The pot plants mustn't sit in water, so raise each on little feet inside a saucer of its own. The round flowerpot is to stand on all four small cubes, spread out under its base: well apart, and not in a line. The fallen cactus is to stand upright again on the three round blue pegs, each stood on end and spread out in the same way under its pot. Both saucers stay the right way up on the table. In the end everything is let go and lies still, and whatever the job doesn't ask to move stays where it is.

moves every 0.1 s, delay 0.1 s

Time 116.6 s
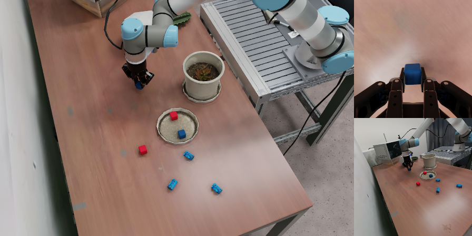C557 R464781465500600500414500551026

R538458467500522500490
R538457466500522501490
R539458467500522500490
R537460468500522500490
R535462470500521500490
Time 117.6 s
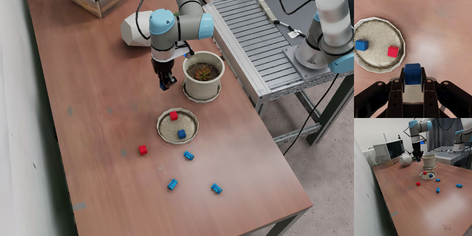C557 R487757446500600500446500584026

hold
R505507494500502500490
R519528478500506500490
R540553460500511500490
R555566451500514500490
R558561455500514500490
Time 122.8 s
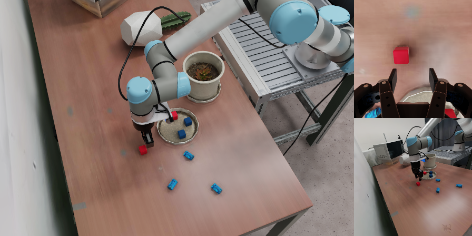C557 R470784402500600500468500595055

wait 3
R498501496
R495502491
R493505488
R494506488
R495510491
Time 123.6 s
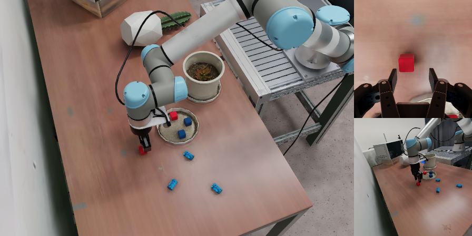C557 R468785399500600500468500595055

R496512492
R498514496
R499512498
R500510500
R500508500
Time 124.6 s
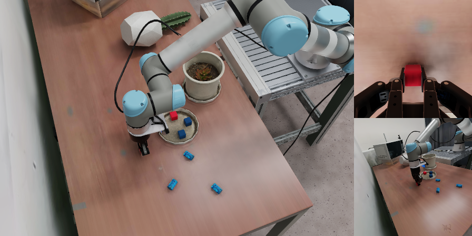C557 R467792396500600500468500595026

R500501500500500500473
R500501500500500500473
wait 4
R501488500
R501475500
R511464511
R520463521500498501490
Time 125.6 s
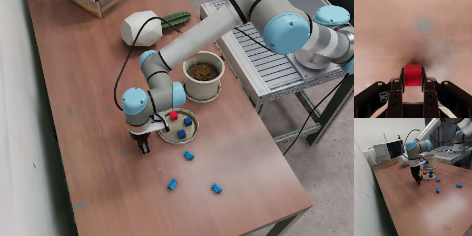C557 R467787397501600500468500595026

R526465528500497501490
R525468527500496500490
R514479516
R505490507
R499498500
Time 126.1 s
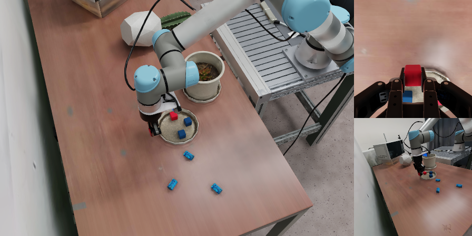C557 R477775407501600500464500593026

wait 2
R507504508
R523516525
R539525541
R538522538
R521510520
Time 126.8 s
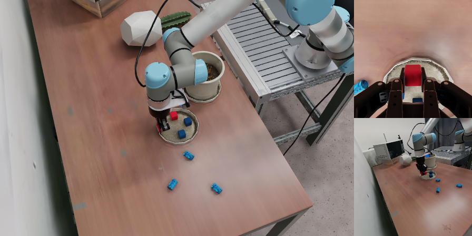C557 R488782418501600500464500593026

R505501505
R499498500
R499498500
R499498500
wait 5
R500505500
R500510500
R500515500
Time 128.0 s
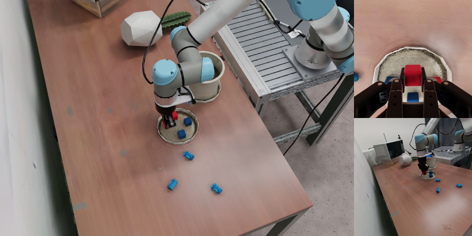C557 R489783419500600500464500593026

R502518500
R502517500
R502516500
R502512500
R502510500
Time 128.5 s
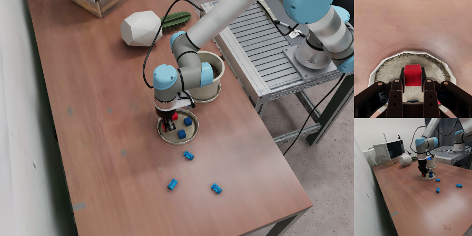C557 R489789419500600500464500593026

R502506501500500500514
R502505501500500500512
R502503500500500500512
R501502500500500500508
R501502500
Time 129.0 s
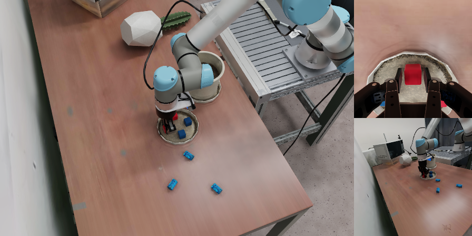C557 R489790419500600500464500593038

R501502500
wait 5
R500487500
R500474500
R514462512501492500500
R526459523501484501500
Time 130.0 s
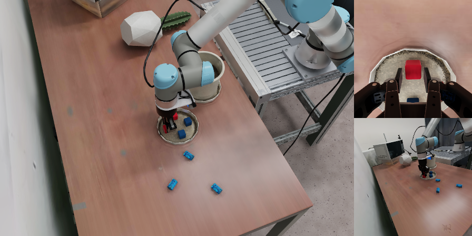C557 R490786420500600500463500593038

R538457533502478502500
R537457534501478503500
R538457534502478502500
R537458535502478502500
R536459533502479502505
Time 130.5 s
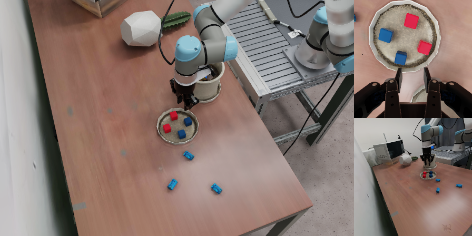C557 R508765435497600503433496574038

R535461531501480502505
R521476519501488501505
R508489508501495501500
hold
hold
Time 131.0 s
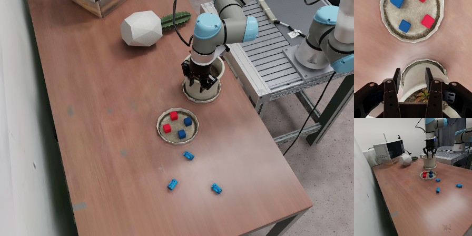C557 R517756443495600503421494561043

hold
hold
R506497508500498500500
R523494526500493500500
R546492545500487501500
R560494553501484502500
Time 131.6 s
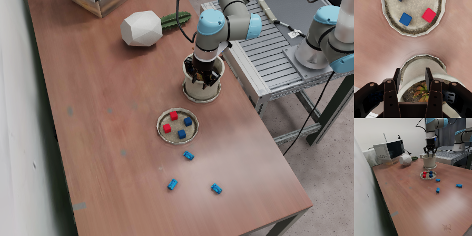C557 R522755448495600503418494557043

R561498547501484502500
R544501532501489501500
R522501515501494500500
R505501504
hold
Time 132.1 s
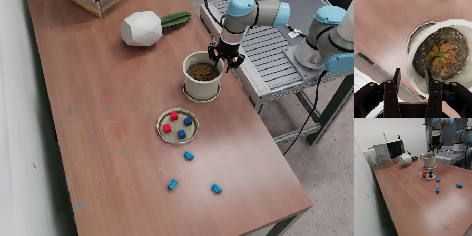C557 R541754464492600503409492541043

hold
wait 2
R499504500
R499509500
R500513501
R500514501
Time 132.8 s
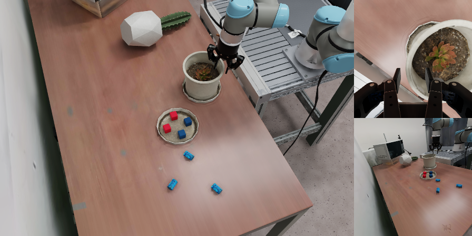C557 R541756464492600504409491541043

R500514501
R500515500
R501514501
R500512501
R500509501
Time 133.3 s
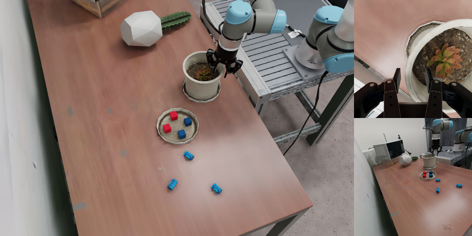C557 R540762464492600504409491541043

R501507500
R501504500500500500460
R501502500500500500460
R501501500500500500460
R502501500500500500471
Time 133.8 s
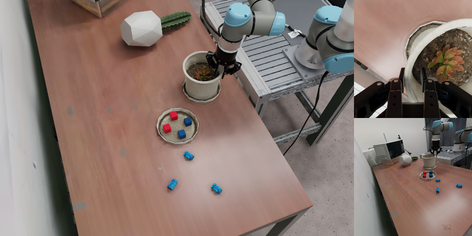C557 R540764464492600504409491541021

R501501500500500500486
R501500500500500500492
R501500500500500499492
R501500500500500499492
hold
hold
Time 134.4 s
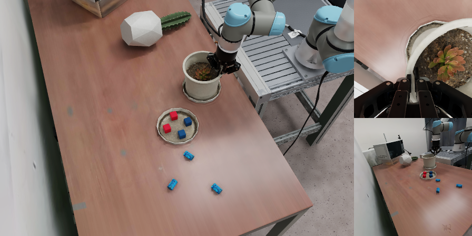C557 R540764464493600504409492541008

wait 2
R500496500
R500492500
R500484500
R498477500
R496472496
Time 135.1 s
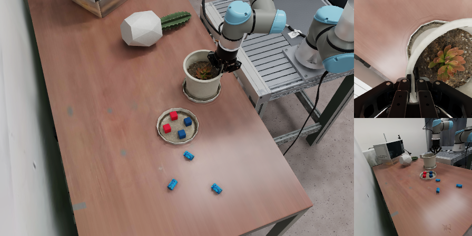C557 R541761464493600504409492541008

R494471493
R495481494
R497491498
R499498500
R499498500
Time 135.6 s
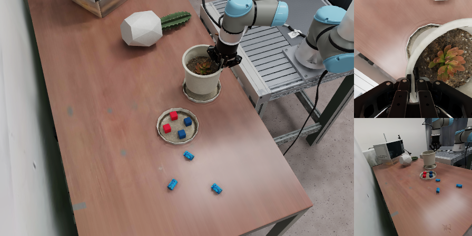C557 R540753463493600504409492541008

R499498500
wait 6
R492499492
R474496470
R452495439
R442498410
R446504394
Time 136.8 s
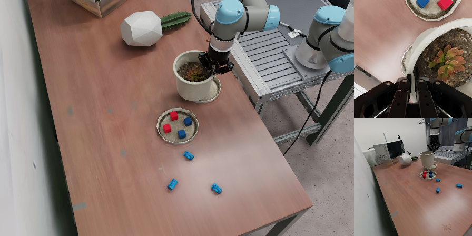C557 R525751444492600504409492541008

R461510398
R477511427
R491507466
R499503493
hold
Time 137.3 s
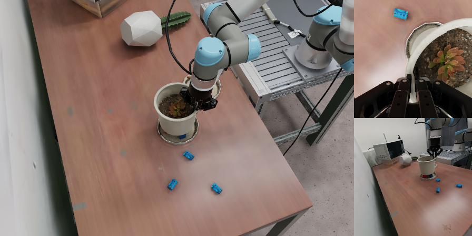C557 R515753415493600504409492541008

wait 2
R500505500
R500508500
R500510500
R501510501
R501508501
R500506500
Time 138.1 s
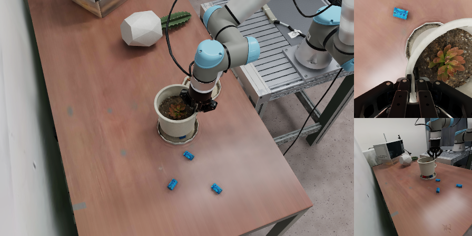C557 R515756415493600504409492541008

R500504500500501500526
R500502500500501500526
R500501500500500500526
R501502500500500500517
R501502500500500500505
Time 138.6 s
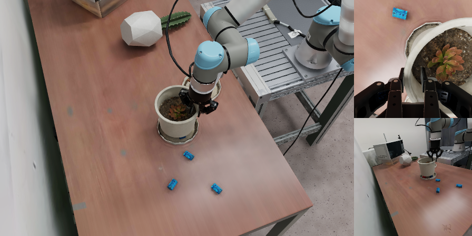C557 R515757415492600504409491541034

hold
hold
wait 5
R501482500
R503464499
R501457497500500500516
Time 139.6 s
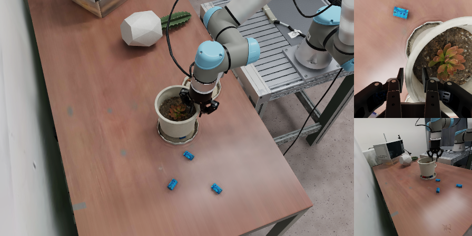C557 R515755415493600504409492541033

R499466496500500500516
R497482497500500500516
R498490498
R499497499
R499498500
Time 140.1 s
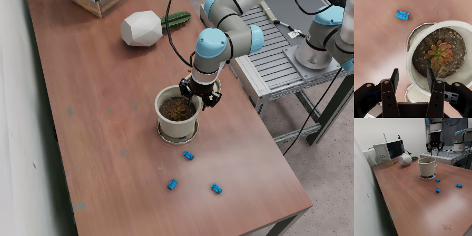C557 R515744414493600504409492541050

R499498500
R499498500
R499498500
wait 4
R500501499501497501500
R500503495503490503500
R500506489507479504500
R501510483511470505500
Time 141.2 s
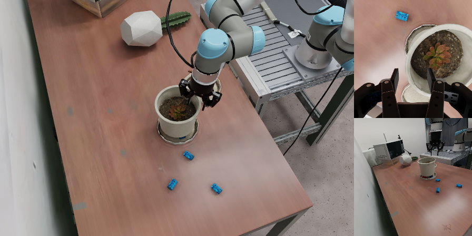C557 R515744413490599506407489534050

R500511479514465506500
R500510476515463507500
R502509476516464506500
R504508477515467504500
R504506481513474503500
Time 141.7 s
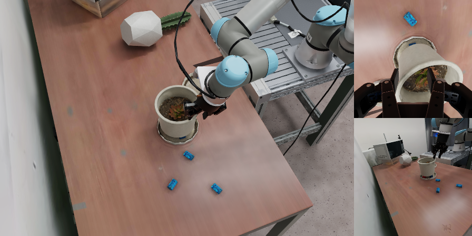C557 R515747404474595517405478477050

R503504488509483502500
R501502494504492501500
R501502498
R501503499
R500502500
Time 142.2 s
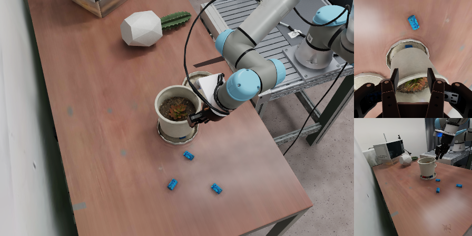C557 R516748399467592521413479456050

R501502500
R501502500
R501502500
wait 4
R497508498503498501500
R492529491511491503500
R487554482521483505500
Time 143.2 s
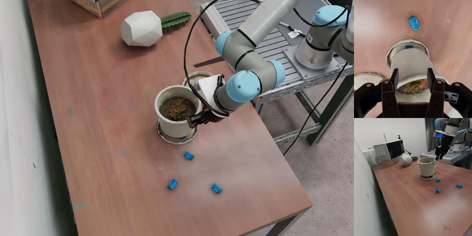C557 R515750399467592522413480454050

R488572475528477507500
R493577474530477507500
R500568478527479507500
R503545485519486505500
R503520494509493502500
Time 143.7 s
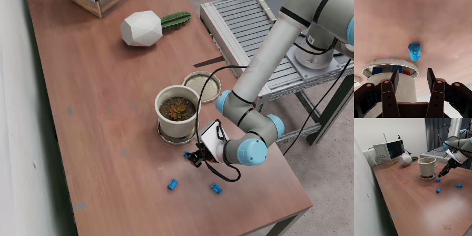C557 R512781389447574543435497424050

R500504498
hold
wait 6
R497502502
R493505505
R492510506
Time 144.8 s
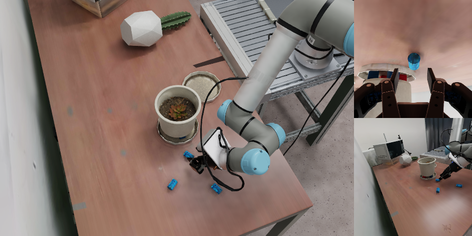C557 R512784389445571544438500422050

R493513506
R495513504
R496512504
R498510502
R499508502
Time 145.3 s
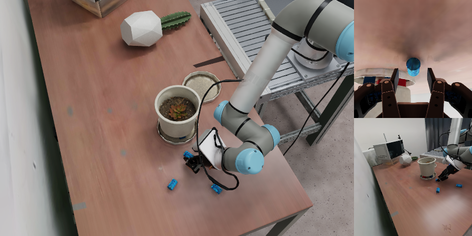C557 R509788391445571544438500422050

R500506501500500500460
R500503501500500500460
R501502500500500500460
R501502501500500500465
R501502501500500500478
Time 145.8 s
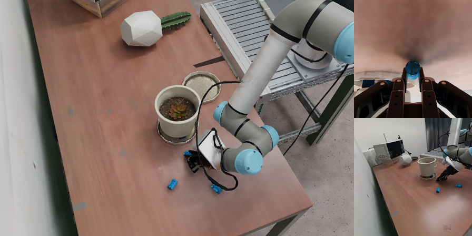C557 R509790391445571544438500422021

R501502501500500500478
R501502500500500500478
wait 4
R501490500
R501478500
R501458500499498493490
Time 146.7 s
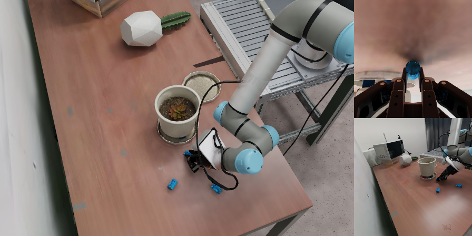C557 R509788391445571544438500422021

R500448499496495487490
R500441500495493482490
R500441500494492483490
R502441506495492483490
R503442512494492483490
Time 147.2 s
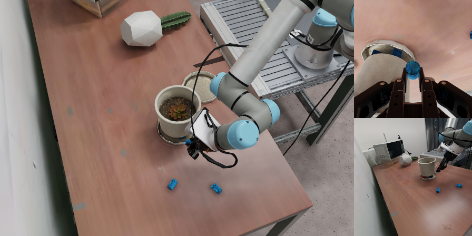C557 R510763392460585534447510416021

R506445522495493482490
R507449528494493482490
R509454536495493482490
R510458539494492483490
R512461542495492483490
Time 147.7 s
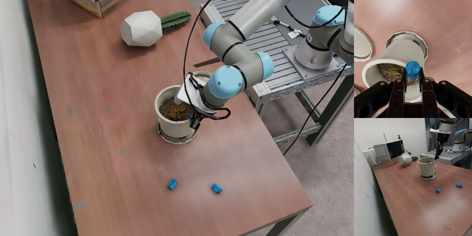C557 R513743404482595525460516410021

R512462543494492483490
R511464542495493483490
R510465540495494484490
R506478523497496491490
R502490509499498497490
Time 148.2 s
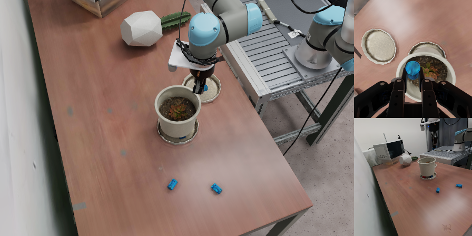C557 R519727422506598517475518405021

R499498499
hold
hold
hold
R499507507500499497490
R498526526502497491490
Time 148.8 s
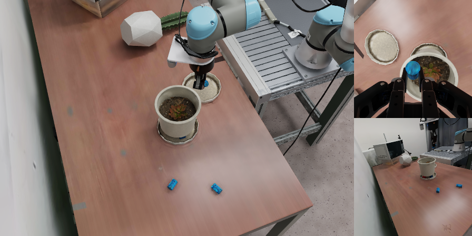C557 R519726424507598517476518405021

R500552553503493481490
R507573575502491473490
R517581587499489467490
R527578587495490466490
R533567578492491468490
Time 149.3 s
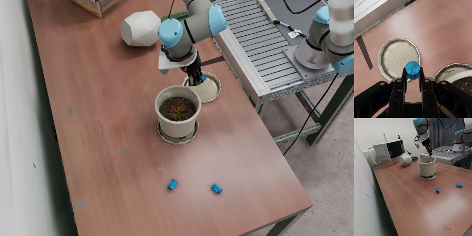C557 R522752451538590521496524403021

R533551561490494474490
R524531538492496483490
R512514517496499492490
R504504504
hold
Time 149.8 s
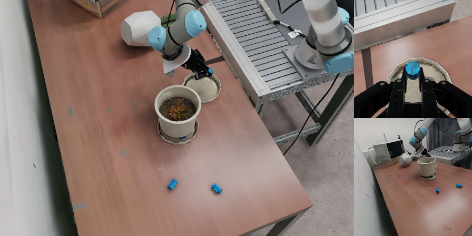C557 R532769472562576516509513401021

hold
hold
R500513500497498496490
R501537500490495491490
R501547500487494489490
R501531500491497493490
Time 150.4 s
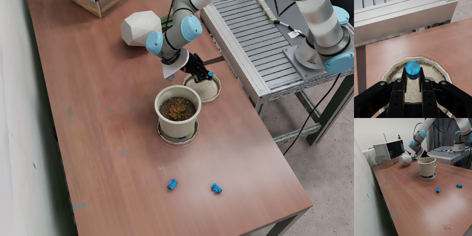C557 R532777472567573513513505401021

R499509499498499498490
hold
hold
hold
hold
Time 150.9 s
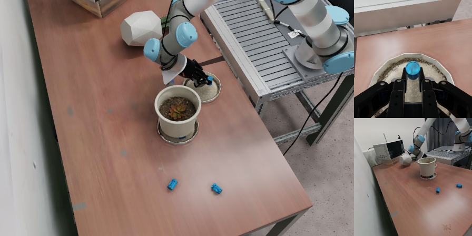C557 R532782472570571511515500401021

R502503501
R504507501
R505511501
R504512501
R503511501
R503509500
R502507500
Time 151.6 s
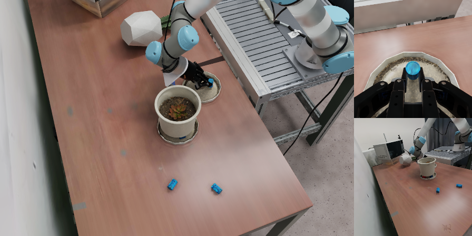C557 R534786472570571511515500401021

R501505500
R501503500499500500515
R501502500499500500515
R501501500500500500515
R500500500500500500510
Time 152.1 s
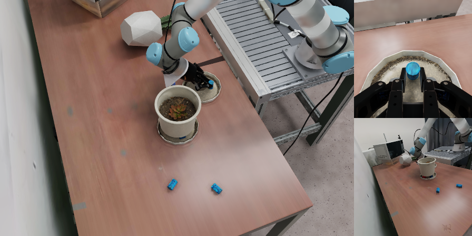C557 R534788472570571510515500401031

hold
hold
hold
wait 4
R490484499
R479469497
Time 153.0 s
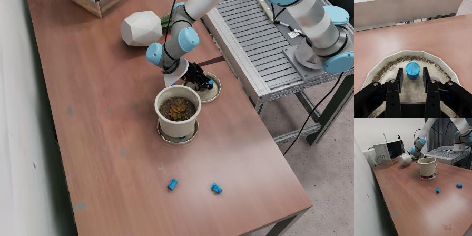C557 R534787472570571510515500401036

R481449497500497500500
R492442497500494500500
R502437493500491501500
R504438487500491501500
R508442476500490501505
